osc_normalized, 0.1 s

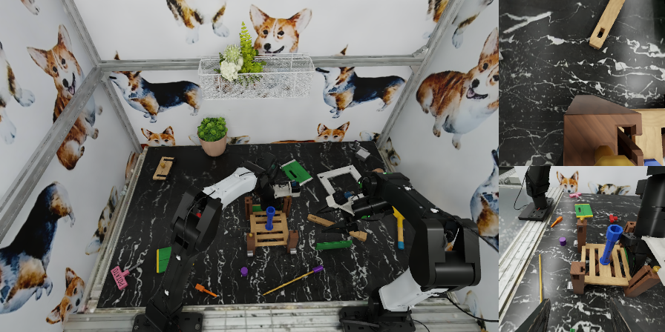R 238 -162 184, -7 90 -43, 100 8 0, 59. L 366 -52 66, -2 -49 -87, -100 -2 3, 18. Camera -130 61 891, 64 -1 -76, -3 -100 -1

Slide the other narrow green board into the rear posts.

[-0.005, -0.042, -0.046, -0.111, -0.007, -0.005, -0.02, -0.002, 0.043, 0.069, 0.000, 0.000, 0.000, 0.63]
